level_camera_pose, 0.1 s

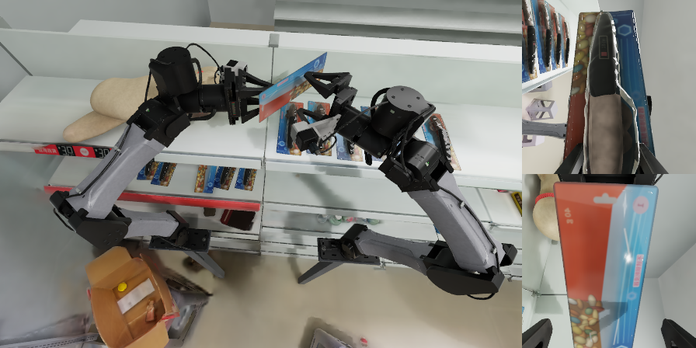R 100 336 392, -72 1 70, 0 -100 1, 91. L 19 336 391, 100 0 7, 0 -100 2, 40. Camera 842, 1 86 51, 100 -1 0
R525584348428501570500400501091 L505584348600500507500400502040

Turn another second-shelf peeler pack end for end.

R525585349429501570500400501092 L505584348600500506500400501000
